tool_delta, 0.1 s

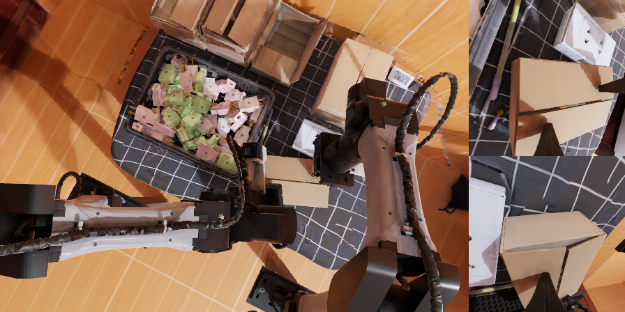R 168 710 50, -23 94 -24, -8 -26 -96, 0. L 75 710 17, 46 82 33, 88 -47 -5, 0. Camera 784, 0 99 12, 100 0 0

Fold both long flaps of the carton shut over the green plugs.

R505502502502502499500 L497502508497499502500
